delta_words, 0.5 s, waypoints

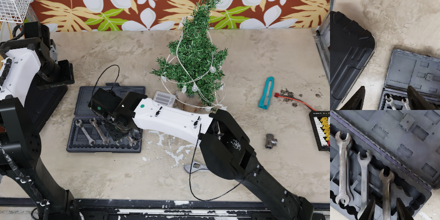R -173 806 409, -23 92 31, 81 1 58, 30. L -363 721 535, -5 95 32, 98 -1 19, 59. Camera 853, -4 86 51, 100 4 0

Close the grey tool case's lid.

R left 2 up 44 tipaway 0 open 3 L right 45 down 12 near 3 tipnear 11 cw 7 tipright 1 open 12
